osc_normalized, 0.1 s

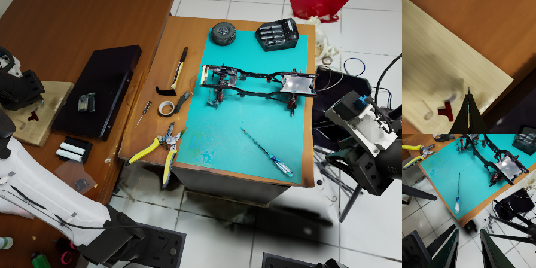R 237 -179 128, 31 45 -84, 81 -59 -2, 36. L 302 583 30, 28 24 -93, 66 -75 1, 3. Camera 62 -2 559, 36 17 -92, 21 -97 -10

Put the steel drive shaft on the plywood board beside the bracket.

[0.000, 0.000, 0.000, 0.000, 0.000, 0.000, 0.23, -0.001, 0.005, -0.017, 0.000, 0.000, 0.000, 1.00]
